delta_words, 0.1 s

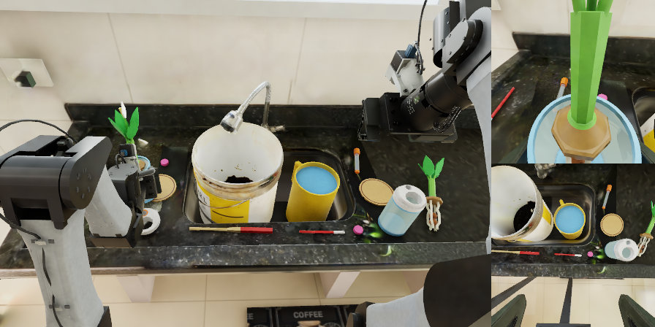R 263 333 408, -4 88 47, 100 2 4, 92. L -265 594 543, -21 30 93, 98 1 21, 75. Camera 702, 3 71 70, 100 -4 0

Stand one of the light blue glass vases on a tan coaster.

R right 0 L right 32 up 14 away 27 tipaway 3 cw 10 close 6
